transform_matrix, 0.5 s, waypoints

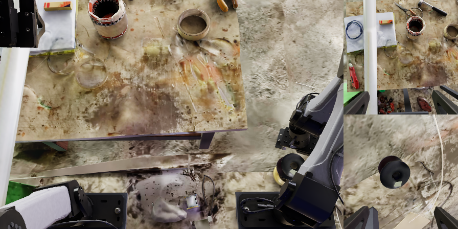R 196 -399 -287, -17 -32 -93, -38 -85 36, 91. L 272 266 321, 50 -1 -87, -3 -100 -1, 92. Camera -13 0 711, 32 3 -95, 0 -100 -3
right matrix: 0.908 -0.382 -0.173 0.196 -0.418 -0.850 -0.321 -0.399 -0.024 0.364 -0.931 -0.287; gripper: 0.091
left matrix: 0.866 -0.033 0.498 0.272 -0.032 -0.999 -0.010 0.266 0.498 -0.008 -0.867 0.321; gripper: 0.092

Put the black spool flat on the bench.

right matrix: 0.869 -0.457 -0.190 0.192 -0.495 -0.801 -0.337 -0.396 0.002 0.387 -0.922 -0.317; gripper: 0.092
left matrix: 0.866 -0.033 0.499 0.272 -0.032 -0.999 -0.010 0.266 0.499 -0.008 -0.867 0.321
